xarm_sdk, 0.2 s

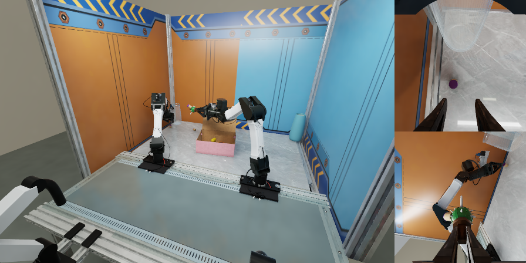R 311 153 274, 18 98 0, 22 -4 -97, 14. L 524 503 70, 52 -2 -85, 2 -100 4, 45. Camera -828 -270 634, 86 33 -39, 36 -93 0
right.set_servo_cartesian([310.5, 153.4, 274.3, -90.0, -13.1, -10.6])
right.set_gripper_position(124)
left.set_servo_cartesian([523.9, 503.4, 70.5, 177.4, -31.4, 2.7])
left.set_gripper_position(406)

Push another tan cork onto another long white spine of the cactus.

right.set_servo_cartesian([310.5, 154.0, 272.8, -90.1, -13.0, -10.5])
right.set_gripper_position(0)
left.set_servo_cartesian([519.0, 518.8, 70.1, 179.9, -30.5, 3.5])
left.set_gripper_position(394)
